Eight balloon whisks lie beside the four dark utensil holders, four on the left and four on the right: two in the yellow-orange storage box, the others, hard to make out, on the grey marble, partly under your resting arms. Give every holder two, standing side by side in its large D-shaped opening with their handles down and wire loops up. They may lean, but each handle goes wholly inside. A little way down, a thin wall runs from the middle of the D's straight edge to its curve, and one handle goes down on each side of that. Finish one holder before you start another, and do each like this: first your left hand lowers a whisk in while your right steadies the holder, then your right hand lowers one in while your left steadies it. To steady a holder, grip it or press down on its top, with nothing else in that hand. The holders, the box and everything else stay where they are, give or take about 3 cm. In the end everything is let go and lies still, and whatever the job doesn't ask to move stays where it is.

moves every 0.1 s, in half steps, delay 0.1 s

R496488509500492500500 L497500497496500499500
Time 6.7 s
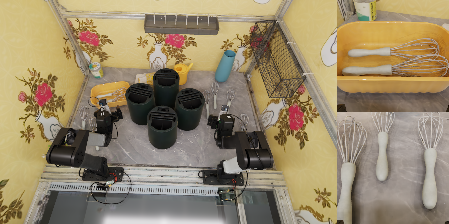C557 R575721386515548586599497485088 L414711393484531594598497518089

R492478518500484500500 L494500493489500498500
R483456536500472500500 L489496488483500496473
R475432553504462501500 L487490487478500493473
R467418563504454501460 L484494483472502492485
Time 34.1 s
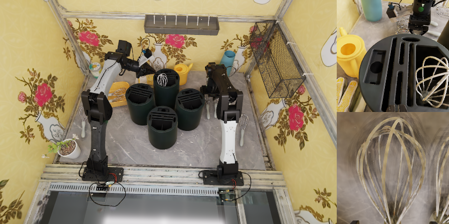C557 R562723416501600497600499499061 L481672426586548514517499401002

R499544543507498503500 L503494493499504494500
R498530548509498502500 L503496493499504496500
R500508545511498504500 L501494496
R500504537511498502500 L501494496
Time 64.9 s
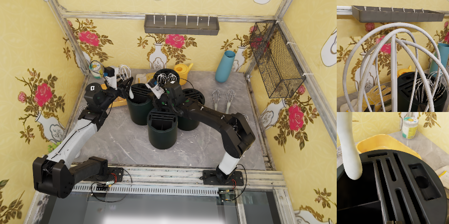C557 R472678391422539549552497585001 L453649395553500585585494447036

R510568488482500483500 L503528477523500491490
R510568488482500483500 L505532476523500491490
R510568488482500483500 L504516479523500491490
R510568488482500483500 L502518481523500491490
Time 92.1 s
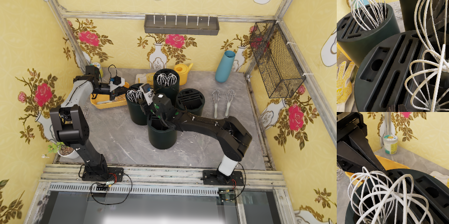C557 R465674386434526570573501568050 L449678398590539521511527404002

R498520502498500498511 L492548493487496515500
R498518502 L492548493487496515500
R498518502 L492548493487496515500
R498516502 L492548493487496515500
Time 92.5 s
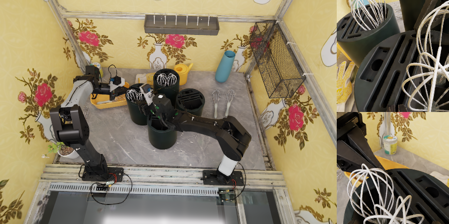C557 R465674386434525571573501568065 L449678398590539521511527404002

R502508498 L492530493487496515500
R505498495 L492510493487496515500
R518480480 L484480491487496513500
R532460466 L477448491490496510500
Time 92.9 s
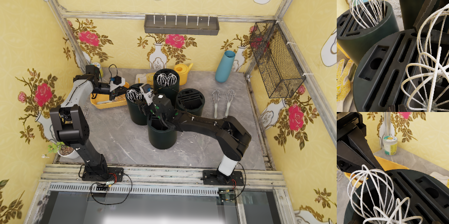C557 R465674386434525571573501568065 L449677397589541520511524403002

R546446459497498497500 L467438489488490511500
R555442461 L460448484482482512500
R563464470496496493500 L449472481472472514540
R564488476495492487500 L444484480467464518540
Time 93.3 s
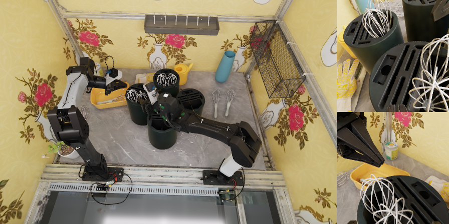C557 R470663380433523571573501569065 L446667397587544522513522403010

R567506481494488483460 L438490479464458520540
R571508486496484482460 L434490478466454522521
R573508486496482482460 L428498479466452522512
R572508484497478484479 L424510480464452522500
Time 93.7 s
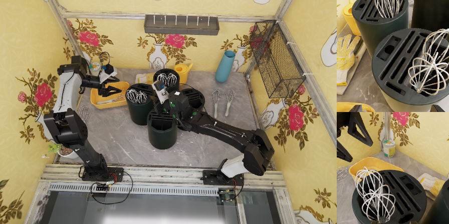C557 R479661379432525569571499570026 L439666396580553527527509404059

R570512483499476484489 L420520481464452522500
R570518484498474482500 L418528481464450524500
R568522485498470482500 L415534478466450524500
R568524485496468482500 L415536478466450524500
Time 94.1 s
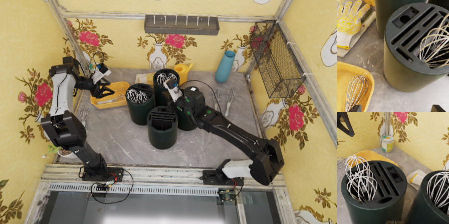C557 R494659380429528565566493575001 L427669394567566533549494413061

R568526483496466482500 L413546476464450524500
R565528479496466482500 L410554475462450523500
R565528478497464484500 L410560475462450523500
R562528476497464484500 L408564475462450523500
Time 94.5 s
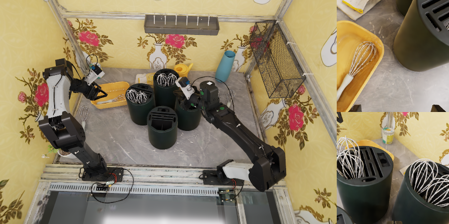C557 R507661382426532559558488580001 L415674392553577535567486427061

R562524476497462486500 L410566475462452523500
R560520476497462488500 L409570477462452523500
R557512481498462490505 L407574479462450523500
R554514484498462490500 L407578479462450525500
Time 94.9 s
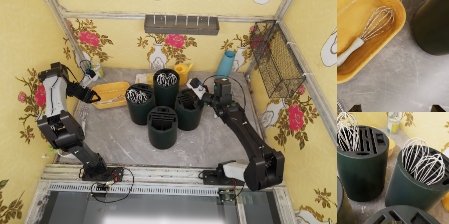C557 R519665383423537552550485585001 L405681389541585532581482444061

R551516483496462491500 L408574481462450525500
R551518479496464493500 L408570481465450526500
R550516477496466493500 L410568481465450526500
R548516475495466495500 L412564481465448526500
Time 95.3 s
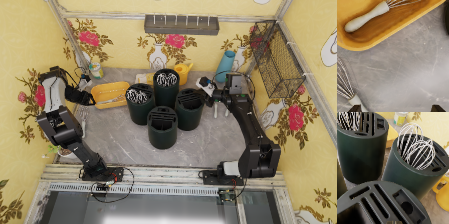C557 R531667386420542543537479590001 L393692387527594522593481469061

R527510472494472499500 L433546482472462521500
R520508471492476502500 L437542483474462520500
R520506469491478504500 L439534485476464522500
R520498477491482506500 L442526486478466521500
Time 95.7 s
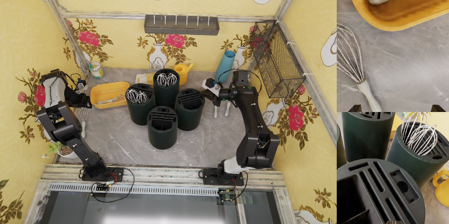C557 R538670387419546535527476593001 L385700385517598512598484488061

R520500479491484506500 L444522488480468521500
R513498475492486508500 L448518487482470518500
R509494476490488508500 L452516486482472518500
R507492478490490508500 L458516485483474516500
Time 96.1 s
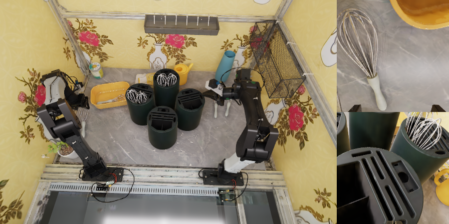C557 R542671387418548532521474594001 L381703385512599506599488500061

R504490479490492510500 L466510485485480514500
R502492481488492511500 L467508483487482513500
R504492481488494513500 L466508483487482513500
R505490485488494513500 L464510483485480514500
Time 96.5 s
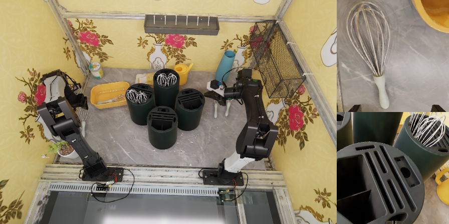C557 R544672387418550529517473595001 L378705385508600501599492509061

R504488483488496513500 L464510483485482514500
R500486484488496513500 L470508484488486511500
R496486482487498513500 L476504483490490510500
R494486483487498513500 L478500484492492510500
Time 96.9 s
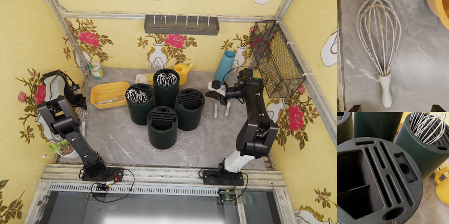C557 R545672387418550528515471595001 L376707385506600497599494515061

R494486483487498513500 L480500486494492510500
R495486485487498513500 L480500486494494510500
R495486485487500513500 L480502486494494510500
R495488485487500515500 L480502486494494510500
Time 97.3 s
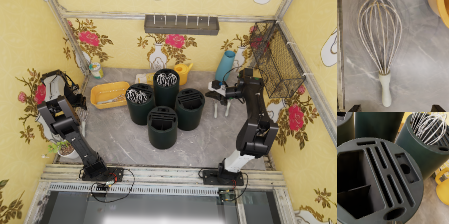C557 R545672387418550527514471595001 L375706385506600497599494516061

R495488485487500515500 L481502488493494508500
R495488485487500513500 L483502487493494508500
R495488485487500513500 L483502487494494510500
R495488485487500513500 L480502486494494510500
R495488485487500513500 L480502486494496510500
R495488485487500513500 L483502487494496510500
R495488485487500513500 L483502487493496508500
